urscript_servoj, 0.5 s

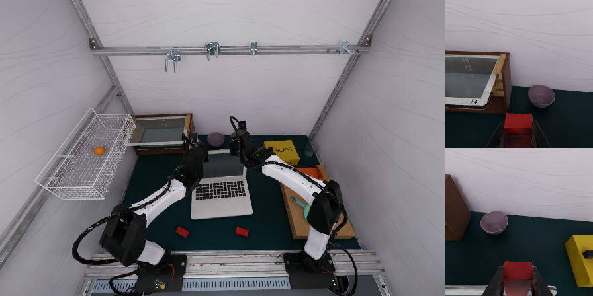R joints 41 105 95 -23 32 20, 452 -28 274, 89 6 -45, 7 -100 0, 26. L joints -30 84 56 15 -33 -10, 436 165 275, 98 7 -18, 7 -100 0, 27. Camera -134 52 890, 66 0 -75, -1 -100 0
servoj([0.7089, 1.8378, 1.6641, -0.4041, 0.5631, 0.3479]) # right
rq_move(185) # right
servoj([-0.5238, 1.4683, 0.9822, 0.2590, -0.5797, -0.1749]) # left
rq_move(182) # left

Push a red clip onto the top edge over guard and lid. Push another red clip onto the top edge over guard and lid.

servoj([0.7129, 1.8345, 1.6551, -0.3990, 0.5658, 0.3489]) # right
rq_move(254) # right
servoj([-0.5218, 1.4657, 0.9822, 0.2543, -0.5749, -0.1758]) # left
rq_move(255) # left
